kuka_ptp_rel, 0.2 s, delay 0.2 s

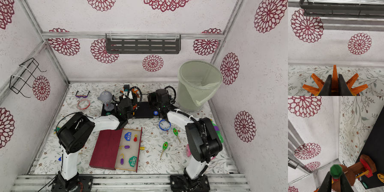R joints 22 99 59 14 -4 103, 464 -103 174, 81 41 -41, -47 3 -88, 15. L joints -43 117 68 50 -45 1, 472 25 221, 100 2 2, 2 -100 1, 10. Camera -134 -58 887, 64 -1 -77, -1 -100 1

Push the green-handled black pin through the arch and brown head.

R: PTP_REL {A1 0.90, A2 0.70, A3 1.06, A4 -0.61, A5 1.17, A6 -0.04}
R: GRIP(0.0)
L: PTP_REL {A1 0.03, A2 0.12, A3 0.03, A4 0.18, A5 -0.16, A6 -0.01}
L: GRIP(0.0)
